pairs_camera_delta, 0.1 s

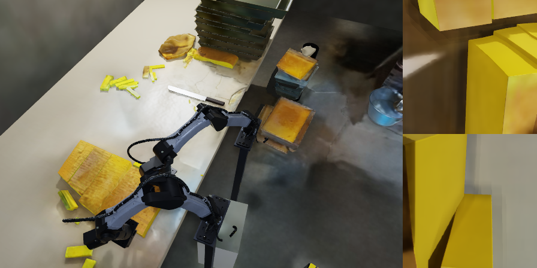R -158 237 1290, -4 69 72, 47 -62 62, 10. L -273 395 1159, 15 34 93, 44 -87 24, 0. Camera 1187, 0 -61 -79

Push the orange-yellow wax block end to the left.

R: position x=-13 y=+7 z=-11 rotation rx=-3.3 ry=-2.5 rz=+1.7 grip=+1 | L: position x=+2 y=-1 z=+1 rotation rx=+0.2 ry=+0.5 rz=-0.4
